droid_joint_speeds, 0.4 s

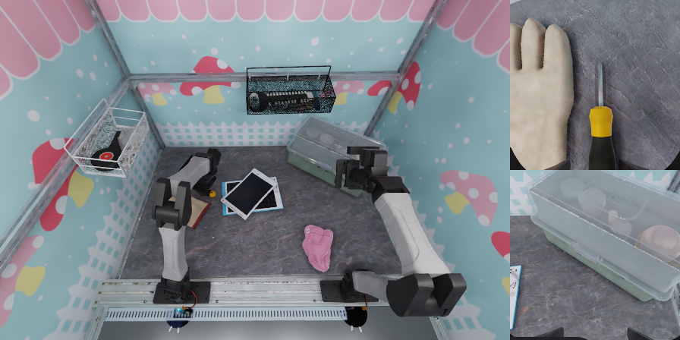R joints 0 71 71 -42 1 0, 332 -310 229, 74 -3 -67, -3 -100 1, 74. L joints -11 122 95 -59 -31 -77, 417 273 43, 17 49 -85, 92 -39 -4, 54. Camera -121 38 886, 62 0 -79, -1 -100 0

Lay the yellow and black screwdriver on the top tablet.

[0.00, 0.00, 0.00, 0.00, 0.00, 0.00, 0.01, 0.00, 0.02, -0.09, 0.09, -0.01, -0.01, 0.27]
